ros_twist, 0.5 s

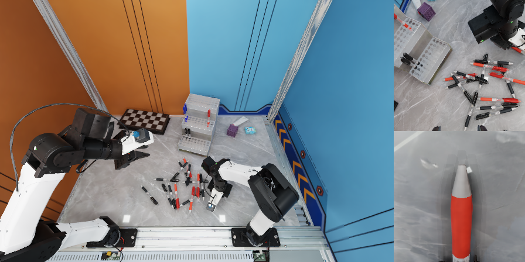R 186 -173 15, -5 -8 -100, 49 87 -9, 21. L 189 114 404, 39 -63 -68, -92 -26 -29, 28. Camera -126 -55 878, 65 0 -76, 0 -100 0

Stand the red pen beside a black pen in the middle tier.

right_twist: {linear: {x: 0.009, y: -0.010, z: 0.085}, angular: {x: -0.02, y: -0.02, z: -0.75}}
right_gripper: {position: 0.036}
left_twist: {linear: {x: 0.000, y: 0.000, z: 0.000}, angular: {x: 0.00, y: 0.00, z: 0.00}}
left_gripper: {position: 0.028}
